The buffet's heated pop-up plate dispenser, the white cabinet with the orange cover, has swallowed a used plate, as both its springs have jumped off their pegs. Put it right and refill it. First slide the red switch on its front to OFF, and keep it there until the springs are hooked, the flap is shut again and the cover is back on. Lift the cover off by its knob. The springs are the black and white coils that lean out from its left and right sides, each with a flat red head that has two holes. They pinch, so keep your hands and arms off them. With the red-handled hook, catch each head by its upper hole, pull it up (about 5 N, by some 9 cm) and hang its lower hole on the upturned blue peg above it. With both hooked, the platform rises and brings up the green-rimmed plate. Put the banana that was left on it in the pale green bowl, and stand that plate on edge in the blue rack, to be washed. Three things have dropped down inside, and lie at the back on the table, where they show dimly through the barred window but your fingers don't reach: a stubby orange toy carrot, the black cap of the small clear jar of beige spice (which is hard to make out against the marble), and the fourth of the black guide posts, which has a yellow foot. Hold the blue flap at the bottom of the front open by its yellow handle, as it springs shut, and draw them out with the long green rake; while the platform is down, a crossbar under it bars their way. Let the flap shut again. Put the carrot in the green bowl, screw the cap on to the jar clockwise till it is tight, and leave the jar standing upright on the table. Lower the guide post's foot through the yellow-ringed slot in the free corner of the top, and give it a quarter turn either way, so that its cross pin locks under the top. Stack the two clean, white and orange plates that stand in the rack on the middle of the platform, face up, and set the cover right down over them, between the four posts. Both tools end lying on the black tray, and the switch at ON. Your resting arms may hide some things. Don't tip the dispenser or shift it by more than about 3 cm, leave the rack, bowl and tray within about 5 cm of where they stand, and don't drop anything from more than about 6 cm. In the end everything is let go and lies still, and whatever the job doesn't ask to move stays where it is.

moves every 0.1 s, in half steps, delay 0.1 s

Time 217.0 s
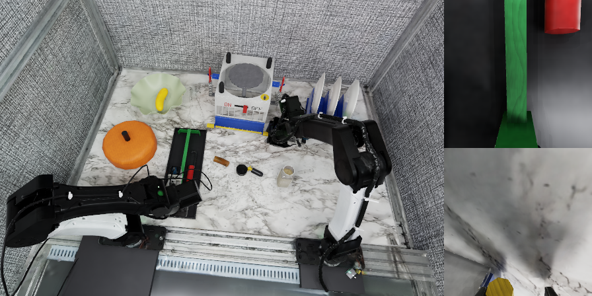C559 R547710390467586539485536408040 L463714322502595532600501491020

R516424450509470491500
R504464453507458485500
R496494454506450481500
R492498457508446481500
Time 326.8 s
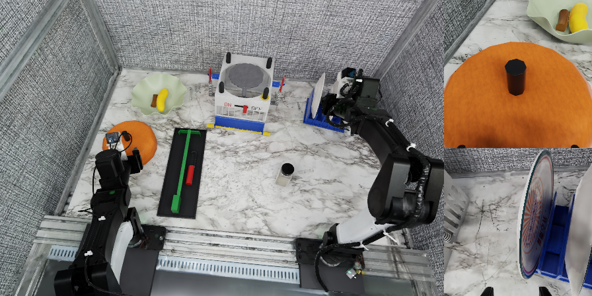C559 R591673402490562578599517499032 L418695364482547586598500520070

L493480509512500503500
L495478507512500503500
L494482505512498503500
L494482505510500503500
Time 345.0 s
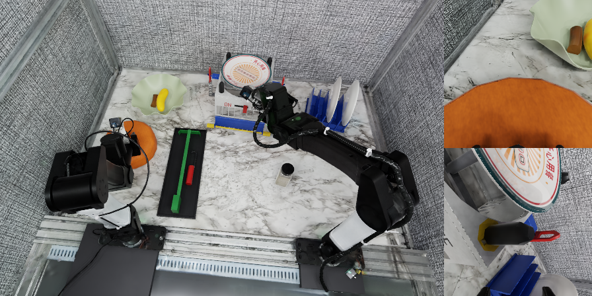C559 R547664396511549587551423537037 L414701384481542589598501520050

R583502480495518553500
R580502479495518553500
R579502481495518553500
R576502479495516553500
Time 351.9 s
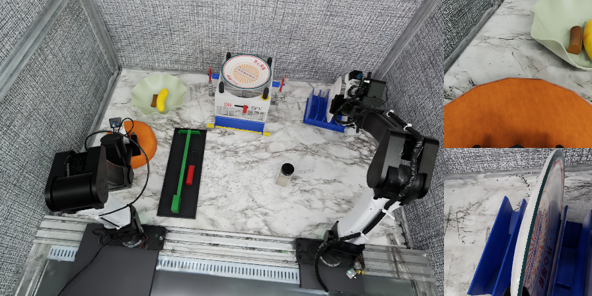C559 R604684412490562578598517499005 L413701384481542589598501520050

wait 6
R500468498
R500434498
R500402498
R500374498
R496352482510498499496
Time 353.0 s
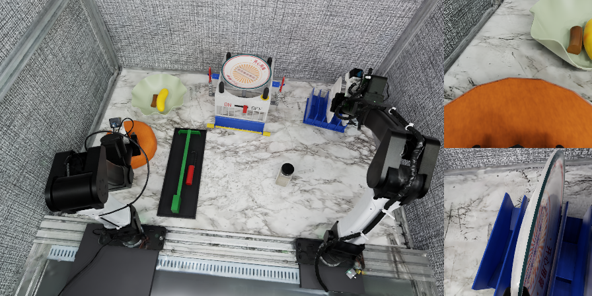C559 R603681411489567573598519497005 L413701384481542589598501520050

R491334465516498497495
R493354468518498496496
R488368457521498492495
R481388447521498492495
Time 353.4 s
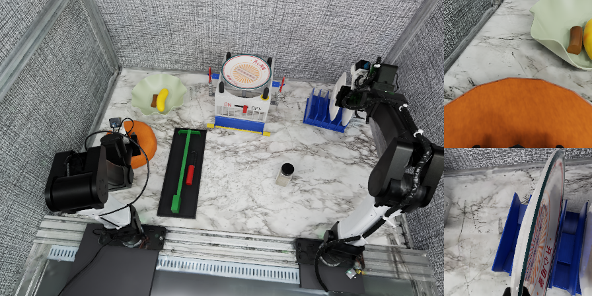C559 R602669406489568573598520496005 L413701384481542589598501520050

R474402430519496490495
R477416446517496492496
R463406469520490480495
R449396489523482466495
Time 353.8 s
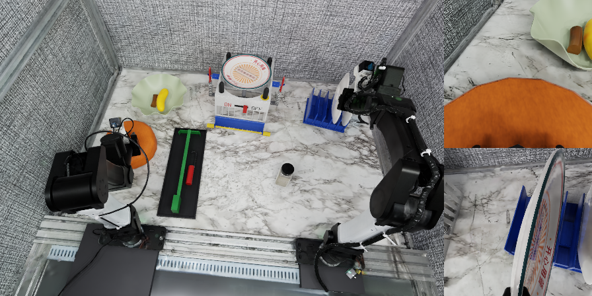C559 R598663396491567573598517497005 L413701384481542589598501520050

R434390498522476454495
R432374506526474449496
R441362513531476447496
R447360515535478445496
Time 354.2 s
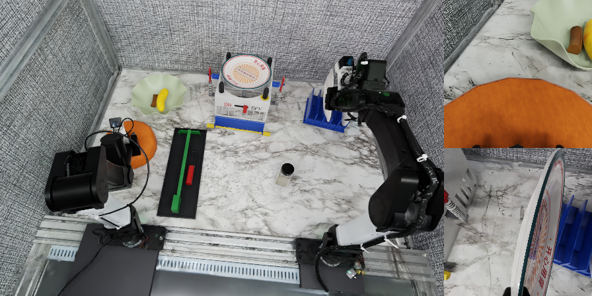C559 R584657396492569572599498513005 L413701384481542589598501520050

R447372513533478445495
R445380513529480445495
R443388515529480445496
R444398519529480445496
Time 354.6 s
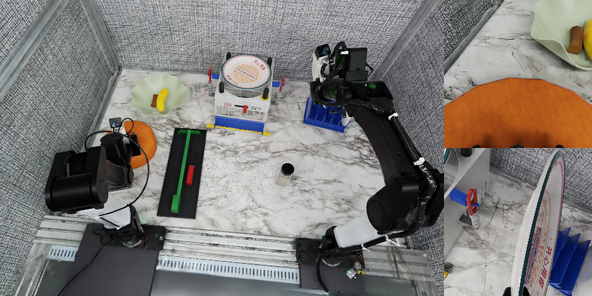C559 R571646397497565576593473526005 L413701384481542589598501520050

R442416523525482445496
R440428524523484446496
R438432526523484446495
R438430524525484447496
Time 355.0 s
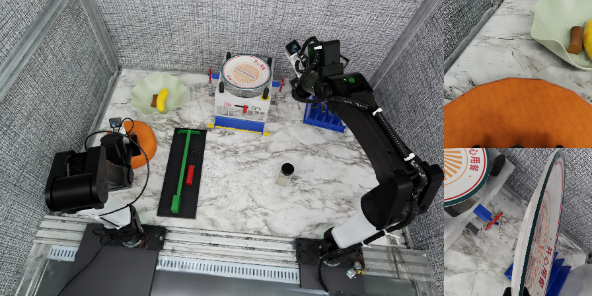C559 R557643399502562579578450538005 L413701384481542589598501520050

R438434524527484447496
R440436526529484449495
R438442528529484449495
R437444532532484453496
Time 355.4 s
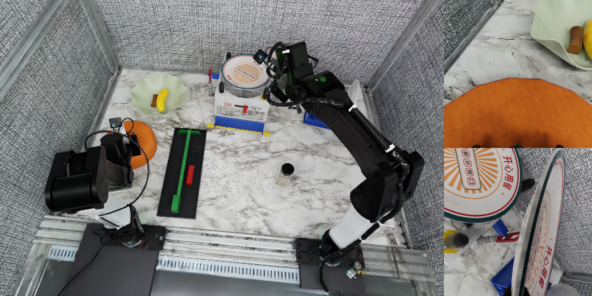C559 R543645400505560580555431547005 L413701384481542589598501520050

R435444534534484455495
R435446534536484455495
R435450536536484457495
R435456536536484457496
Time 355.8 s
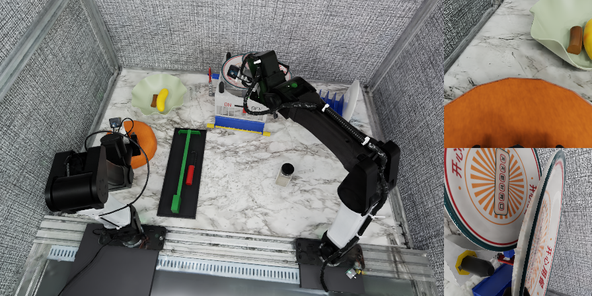C559 R530649402507554584528419551005 L413701384481542589598501520050

R445466539533486463496
R459472540531490469496
R473474539528494475495
R489466531527500484495
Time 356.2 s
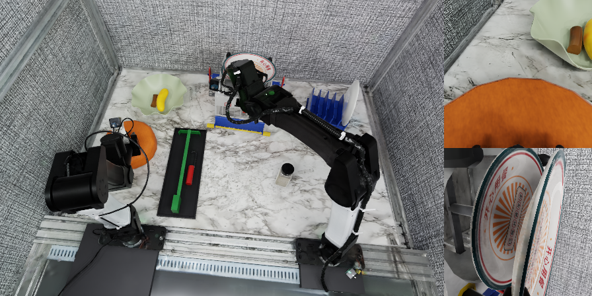C559 R520655405506549587506413548005 L413701384481542589598501520050

R499462532524504494496
R507460532524506500495
R509462531522506504496
R509466531520508504495
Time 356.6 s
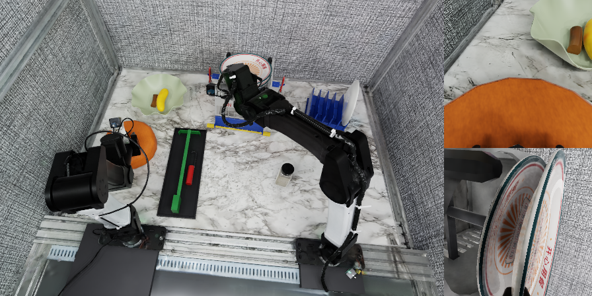C559 R519657407507546588500411546005 L413701384481542589598501520050

R509468529518508504496
R511466531519508506495
R515464531519508506495
R517462531519508506495
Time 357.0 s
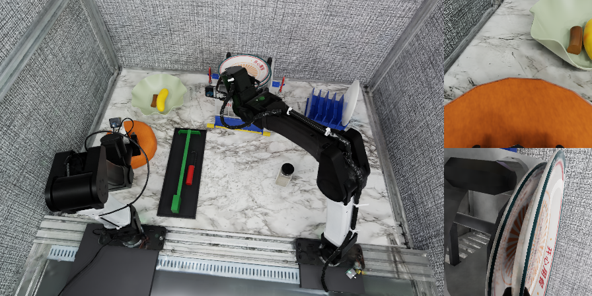C559 R518660409507546589499411546005 L413701384481542589598501520050

R517460529519508506496
R512458525519506506496
R512456521519506506495
R510454519517506507496
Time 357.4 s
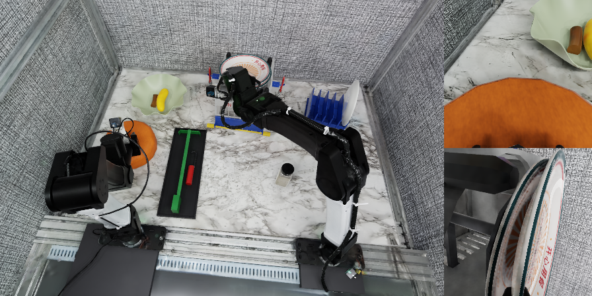C559 R519661410507545589499411545005 L413701384481542589598501520050

R510452519517506507495
R510450519517506507495
R510452519517506507496
R509458515515506507496
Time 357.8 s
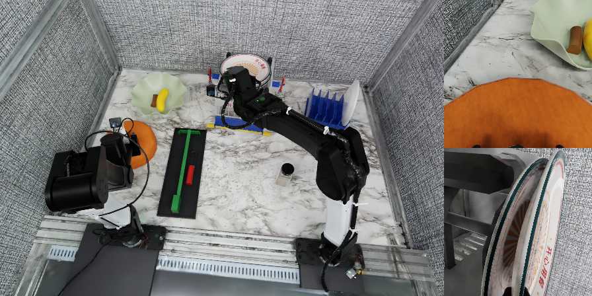C559 R519660411508543590500410543005 L413701384481542589598501520050

R505464510511504505495
R500472504506502503495
R498480500
R498490498
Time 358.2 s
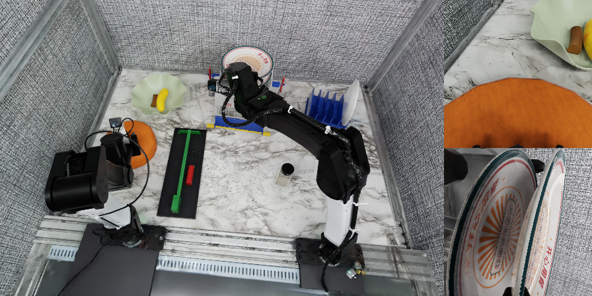C559 R520655413509539592503408539005 L413701384481542589598501520050

hold
R498502496
R500502496
hold
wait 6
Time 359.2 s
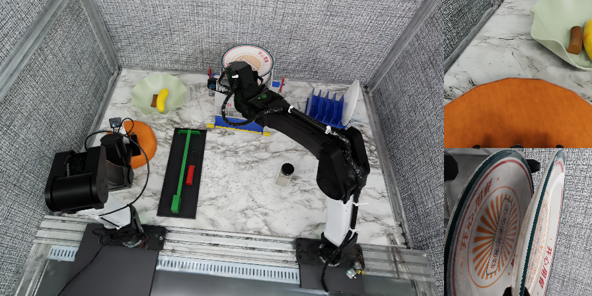C559 R520656413509539592503408539005 L413701384481542589598501520050

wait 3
R500510500
R498520500
R498530500
R498534502
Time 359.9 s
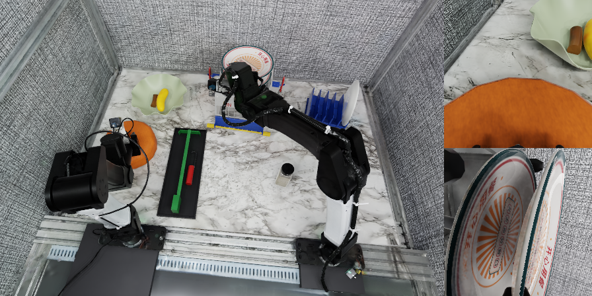C559 R520657412509540591502408540005 L413701384481542589598501521050

R498526504
R496520504
R494518505504500504495
R494520505
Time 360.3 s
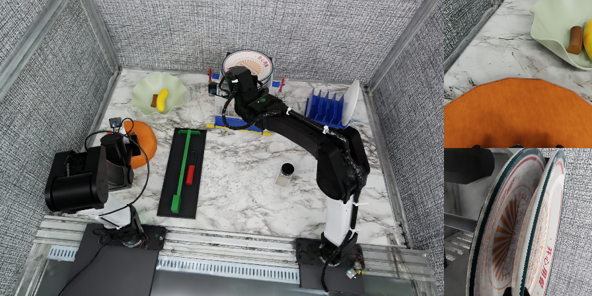C559 R520660412509540591502408540005 L413701384481542589598501521050

R496524504
R497526506
R496528504
R496524504
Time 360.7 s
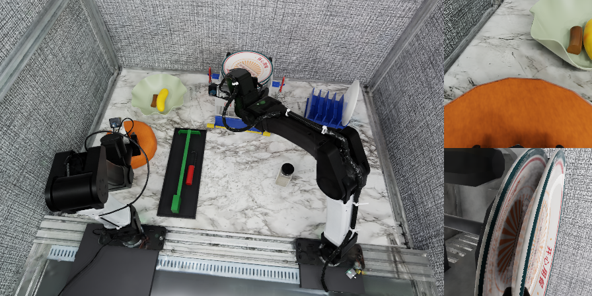C559 R520662412509539592503408539005 L413701384481542589598501521050

R496522504
R497520506
R496520504
R496520504
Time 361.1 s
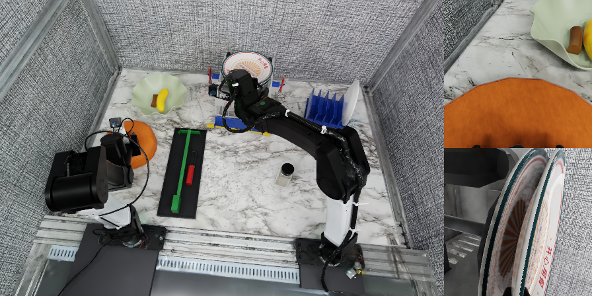C559 R520662412509539592503408539005 L413701384481542589598501521050

R496520504
R498520504
R498518504
R498518504
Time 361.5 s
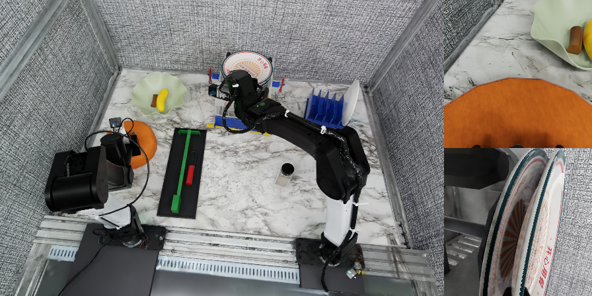C559 R520662412509538592504408538005 L413701384481542589598501521050

R496514502
R498510500
R500506500
R502506500
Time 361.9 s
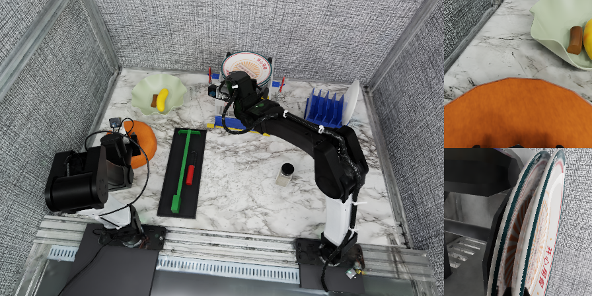C559 R520663413509538592504407538005 L413701384481542589598501521050

R502506500
R500506498
R500506498
R500506498
R502506500
R502506500
R502506500
R500506498
R500506498498500500515
R500504498498500500515
R502506500498500498513
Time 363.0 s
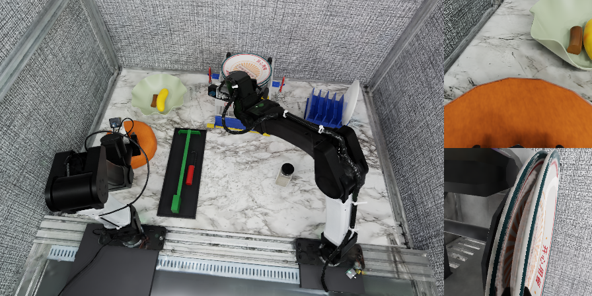C559 R520662413509536593505407536019 L413701384481542589598501521050

R500516496494498497500
R499516494494498497500
R499516494494498497500
R499516494478496498500
R501514492462496499500
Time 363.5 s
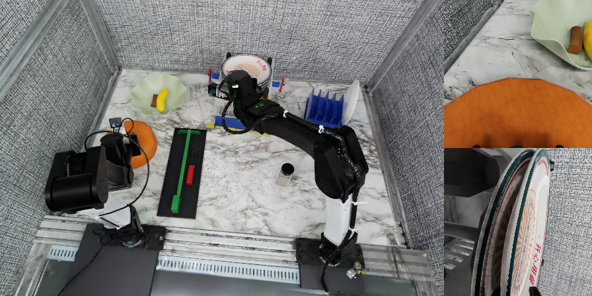C559 R520662413509537592505407537020 L413701384481542589598501521050

R499514486448496503500
R500514482444498503500
R505512465442498503500
R508508451444500503500
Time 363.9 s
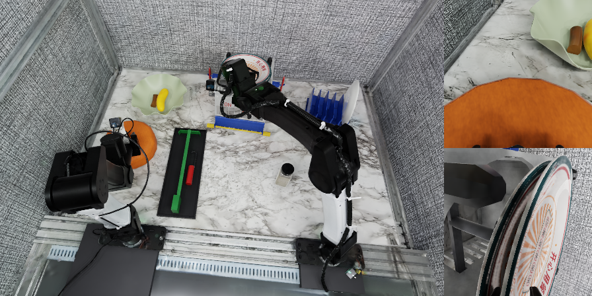C559 R518662413507558581506419558020 L413701384481542589598501521050

R512502431456500506500
R512496417470500507500
R522488430486500521500
R535472441493498535500
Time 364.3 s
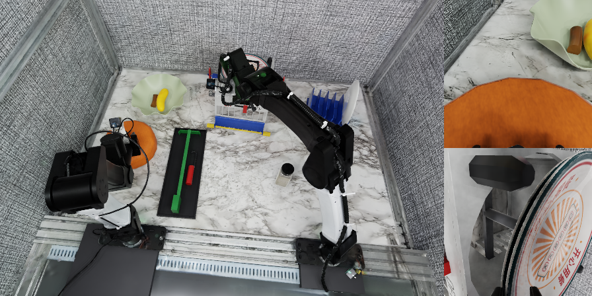C559 R520665404507572569509431572020 L413701384481542589598501521050

R532448459505498550500
R532440475509498559500
R529438489516498563500
R521438492518496565500
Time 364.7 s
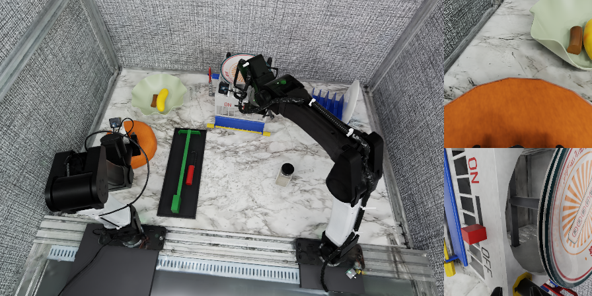C559 R528663397492574567525436573020 L413701384481542589598501521050

R517442490520496564500
R515440491522494566500
R517442490522494566500
R517440490522494566500
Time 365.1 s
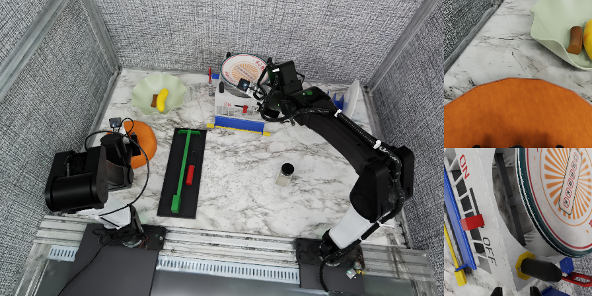C559 R535662394475567570543443570020 L413701384481542589598501521050

R517442490524494566500
R515442489524494566500
R517444488526492566500
R519442488526492564500
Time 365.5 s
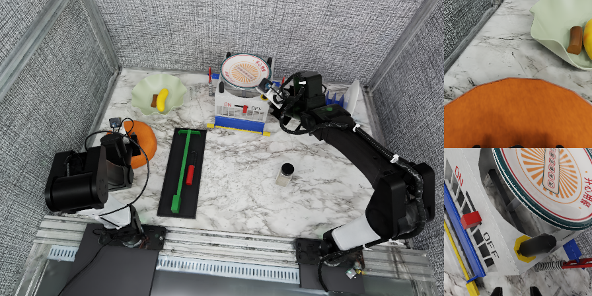C559 R542663392460556573560456567020 L413701384481542589598501521050

R519442486528492564500
R519440484528492564500
R520438482528492564500
R522436482530492562500
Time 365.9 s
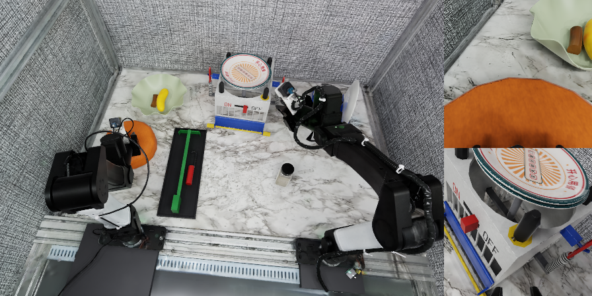C559 R549665390449540576573473563020 L413701384481542589598501521050

R522432482529492558500
R516432480529492552500
R512430481530492543500
R505432484527492530500
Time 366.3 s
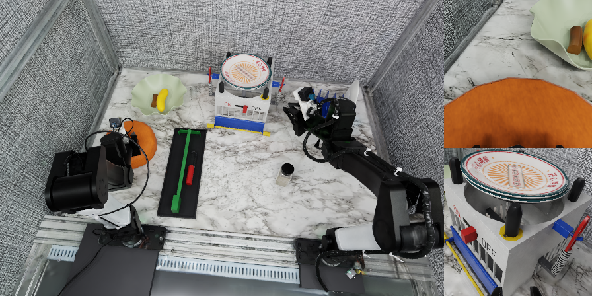C559 R554664388442523578579490561020 L413701384481542589598501521050

R505438486524492524500
R507444487522494520500
R513458485520496520500
R512466483518496520500
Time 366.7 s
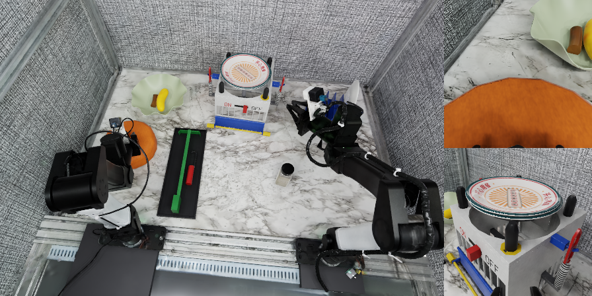C559 R555660387440512579579496561020 L413701384481542589598501521050

R513468485516496521500
R509470487516496517500
R505474491513496511500
R501476492512496505500
